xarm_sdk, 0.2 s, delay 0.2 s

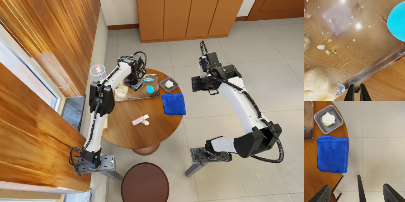R 284 -262 249, 47 0 -88, 0 -100 0, 69. L 424 84 73, 6 -2 -100, -63 -78 -2, 8. Camera -193 2 900, 53 -2 -85, -7 -100 -3
right.set_servo_cartesian([283.9, -262.4, 248.9, -179.7, -28.1, -0.2])
right.set_gripper_position(626)
left.set_servo_cartesian([424.4, 84.0, 73.1, -178.9, -3.4, -39.2])
left.set_gripper_position(75)

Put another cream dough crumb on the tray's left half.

right.set_servo_cartesian([283.8, -262.4, 249.1, -179.7, -28.1, -0.3])
right.set_gripper_position(628)
left.set_servo_cartesian([460.2, 101.7, 55.6, -173.0, -4.2, -25.7])
left.set_gripper_position(20)
